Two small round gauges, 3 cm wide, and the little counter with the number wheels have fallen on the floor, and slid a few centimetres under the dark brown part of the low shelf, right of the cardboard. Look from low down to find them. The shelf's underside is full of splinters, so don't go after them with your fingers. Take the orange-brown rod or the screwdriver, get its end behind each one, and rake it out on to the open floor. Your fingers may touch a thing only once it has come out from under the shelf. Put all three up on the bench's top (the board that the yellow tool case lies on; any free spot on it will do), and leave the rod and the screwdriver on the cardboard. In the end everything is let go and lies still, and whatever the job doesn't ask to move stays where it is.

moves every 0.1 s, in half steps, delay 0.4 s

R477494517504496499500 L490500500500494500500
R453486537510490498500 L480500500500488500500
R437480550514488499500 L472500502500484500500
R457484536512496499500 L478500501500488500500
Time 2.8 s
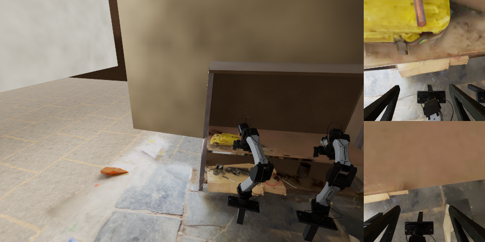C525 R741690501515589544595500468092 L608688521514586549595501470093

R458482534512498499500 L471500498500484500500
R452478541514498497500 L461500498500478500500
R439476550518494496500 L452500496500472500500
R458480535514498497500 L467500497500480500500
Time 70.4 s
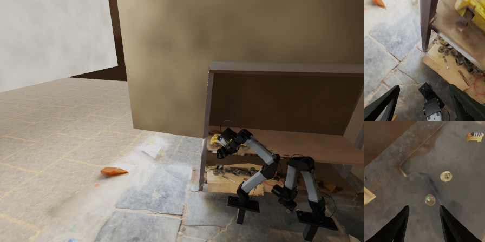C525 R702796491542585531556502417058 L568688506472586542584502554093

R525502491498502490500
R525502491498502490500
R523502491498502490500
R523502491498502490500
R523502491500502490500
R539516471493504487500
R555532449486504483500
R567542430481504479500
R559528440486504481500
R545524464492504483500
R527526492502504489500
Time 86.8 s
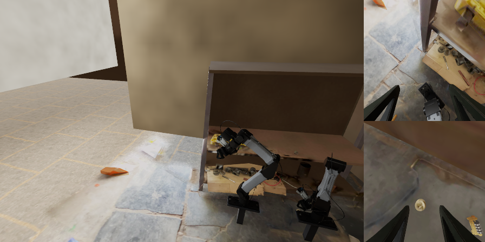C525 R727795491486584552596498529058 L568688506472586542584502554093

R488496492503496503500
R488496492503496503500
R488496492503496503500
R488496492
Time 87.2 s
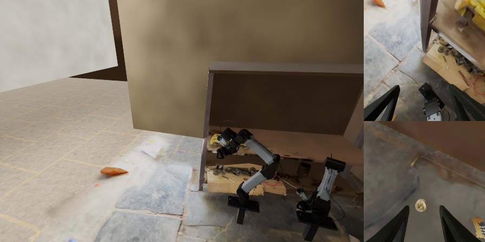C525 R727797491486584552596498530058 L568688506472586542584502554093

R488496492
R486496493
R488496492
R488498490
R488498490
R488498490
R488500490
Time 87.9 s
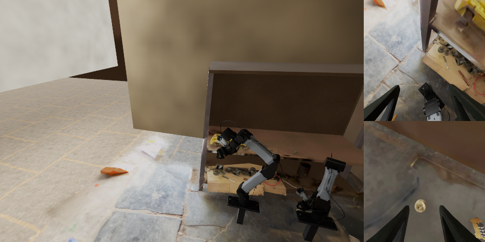C525 R727797491486584552595498530058 L568688506472586542584502554093

R477522478498498509500
R469540468496496511500
R463540463493496514500
R475534477496496509500
R488530492
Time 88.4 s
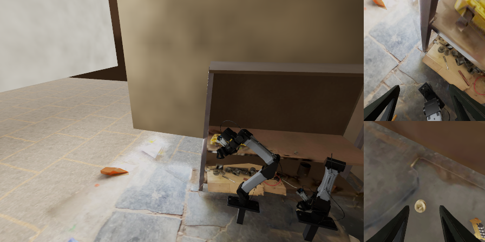C525 R727797491486583553595497530058 L568688506472586542584502554093

R488524492
R488520490
R491518494
R491512494
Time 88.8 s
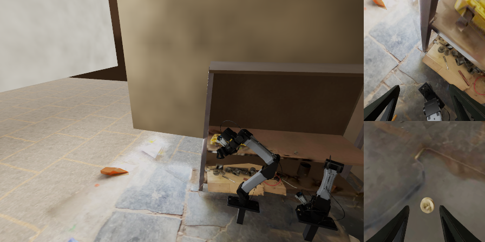C525 R724804488482584551595501531058 L568688506472586542584502554093

R491504494501498504460
R490502492499498504460
R490500490499498504463
R490500490499500504472
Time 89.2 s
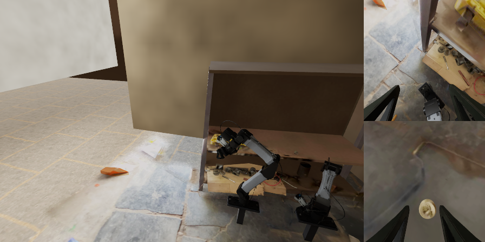C525 R724808488482584551595501531058 L568688506472586542584502554093

R490500490499500504472
R490500490499500504472
R492498493498500502490
R498496498500500500490
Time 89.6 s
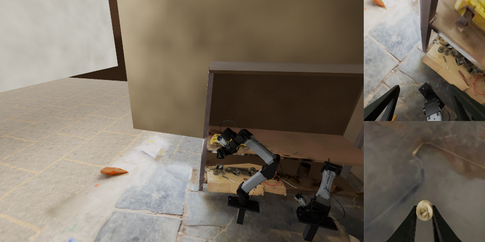C525 R724809488482584552595501531029 L568688506472586542584502554093

R500494502
R505492505502500498490
R510490510501500496490
R508490510
R506490507
R502492502
R500494500
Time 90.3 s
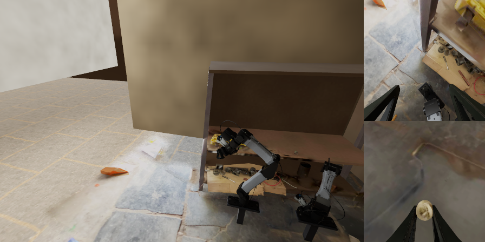C525 R725809489482583552595501531029 L568688506472586542584502554093

R500494500
R500494500
R500492500
R500492500
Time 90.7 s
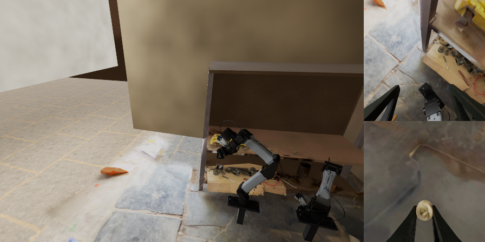C525 R726808490483583553595500531029 L568688506472586542584502554093

R500494500
R500492500
R500492500
R500492500
R500492500
R500492500
R500464500
R498436498
R505398503499500496490
R506382499495500497490
R513368503496502493490
R520364508497502488490
R520364508497504486490
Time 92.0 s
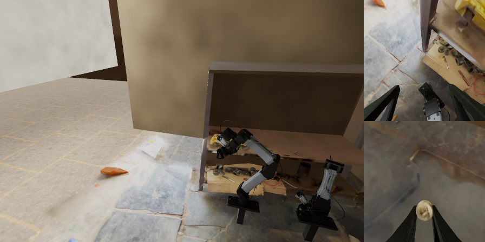C525 R726802490482584551595501531029 L568688506472586542584502554093

R525362513501504485490
R520362508503506485490
R515362501503506487490
R510362500506508489490
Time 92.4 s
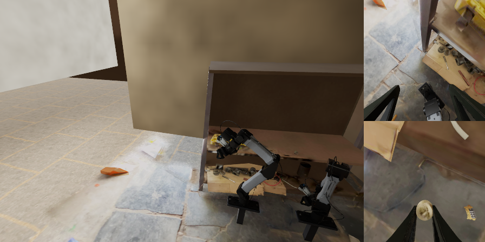C525 R725781487480588544595506530029 L568688506472586542584502554093

R509360502508510488490
R508360507510512490490
R506360509510512492490
R508362519509514496490
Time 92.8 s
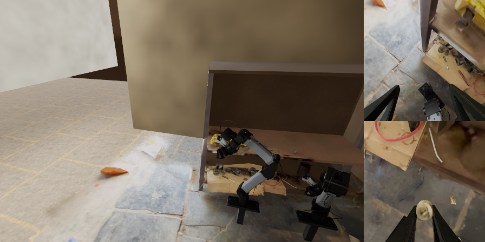C525 R727758486485589542596503527029 L568688506472586542584502554093

R507364525510514498490
R509366535510514500490
R508370539508516500490
R511376551507516503490
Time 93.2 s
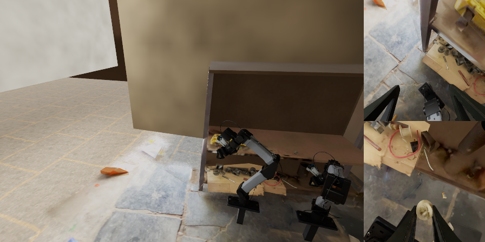C525 R728734487491588546598499522029 L568688506472586542584502554093

R512382557507518503490
R516400574505516503490
R518412586505516503490
R519442588501514504490
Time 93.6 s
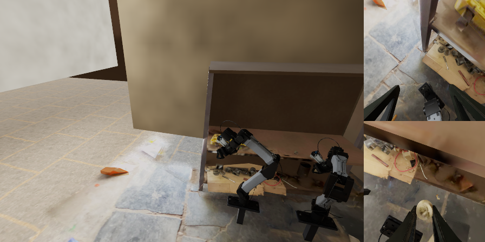C525 R729710493495585553599496516029 L568688506472586542584502554093

R516468583499512504490
R514480577497510505490
R509486551498508502490
R509500551498508500490
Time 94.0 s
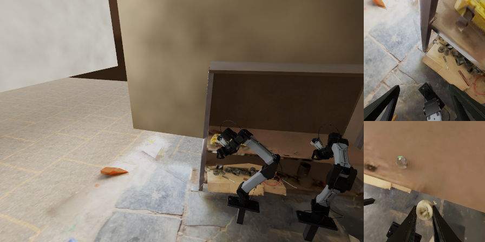C525 R733693507496583556599497511029 L568688506472586542584502554093

R507508554498506500490
R507510554
R504526530
R499528506
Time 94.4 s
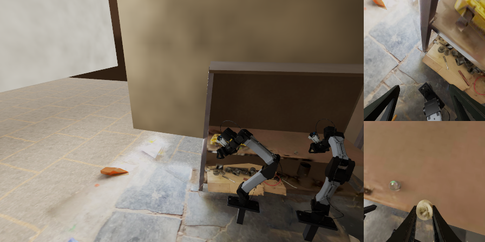C525 R735691520496584555600500507029 L568688506472586542584502554093

R492536493
R489528486
R491518488500502498490
R492514490
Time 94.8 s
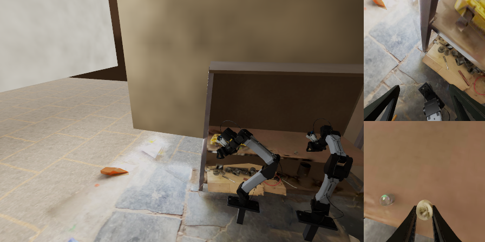C525 R737694528497584555600500506029 L568688506472586542584502554093

R491518488
R490512490498502498524
R490512490496502499524
R492512490496502499519
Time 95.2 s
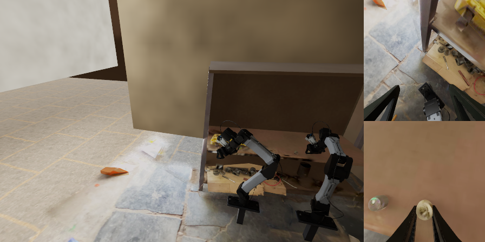C525 R737699527497584554600501505029 L568688506472586542584502554093

R494512489
R494512489
R494512489
R494498491498500498500
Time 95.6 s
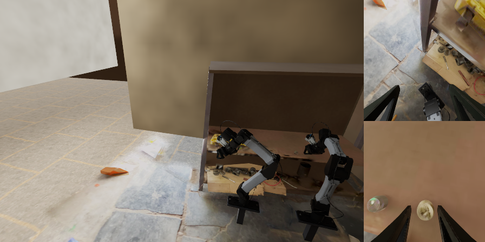C525 R737700527497583555600500505051 L568688506472586542584502554093

R497486495500500500500
R499486496
R497486497
R500486500
R500486500
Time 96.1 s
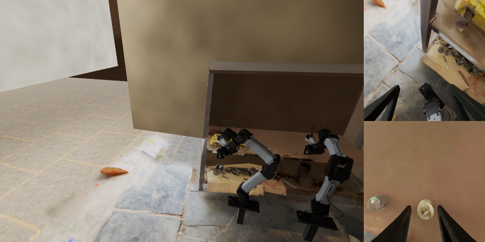C525 R736700527498583555600499505051 L568688506472586542584502554093

R500486500
R500486500
R500486500
R500486502
R501490504
R500494502
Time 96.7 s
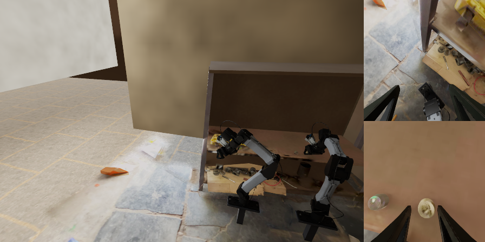C525 R736700526498584554600500505051 L568688506472586542584502554093

R500496502
R500496502
hold
hold
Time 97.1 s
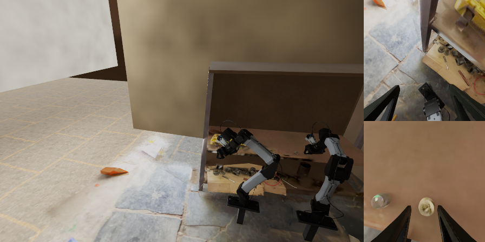C525 R736698526498584555600499505051 L568688506472586542584502554093

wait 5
R498472498
R500444498
R509446474502496498500
R516472450503494495500
R516494439501492496500
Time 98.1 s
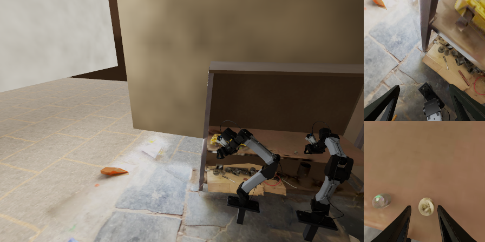C525 R736697526498584555600499505051 L568688506472586542584502554093

R513500428503490495500
R509514418501486496500
R512526412497486497500
R505524438498486498500
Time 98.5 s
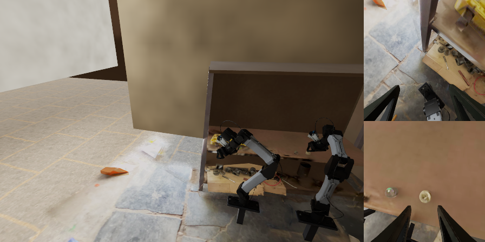C525 R738690522498584555600499505051 L568688506472586542584502554093

R505534446500484498500
R508550443500482500500
R512560432500482500500
R504542452502482498500
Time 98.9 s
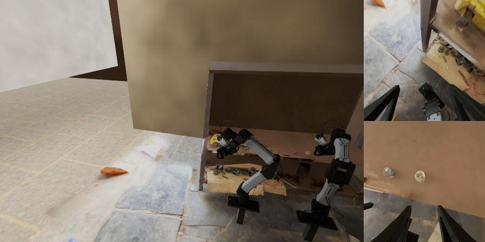C525 R741690509500583555600497506051 L568688506472586542584502554093

R503550465502480500500
R507566468502480502500
R514582462500480502500
R509562474502482500500
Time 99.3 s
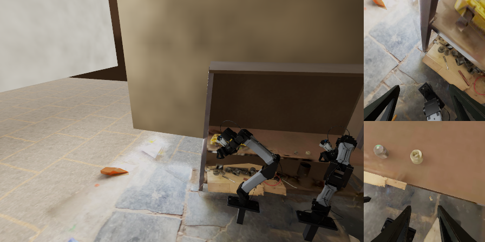C525 R744696499498584554600496509051 L568688506472586542584502554093

R508560480504480499500
R512568481506480499500
R515584474505480503500
R508568482505482503500
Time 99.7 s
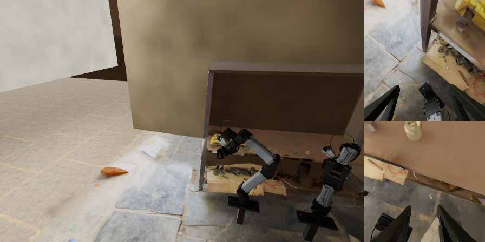C525 R747705493494585553599498515051 L568688506472586542584502554093

R507572486505482503505
R509578486507482503505
R512594481504482507500
R505574485504484507500
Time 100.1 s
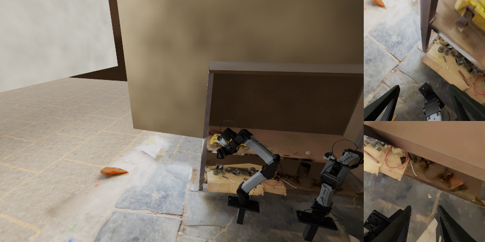C525 R751715489491584553598498521051 L568688506472586542584502554093

R504574491505484505500
R507578494507484503500
R508594490504482507500
R498576490502486508500
